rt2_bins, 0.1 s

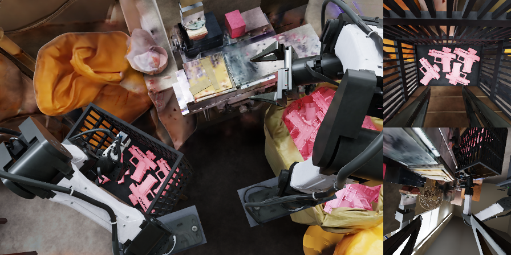R 264 -170 112, 39 81 -44, -92 36 -15, 86. L 279 278 -207, 21 -22 -95, -75 -66 -1, 55. Camera -10 0 694, 34 1 -94, -30 -94 -12

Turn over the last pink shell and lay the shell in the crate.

0 128 128 128 128 128 128 16 128 128 145 128 128 128 102
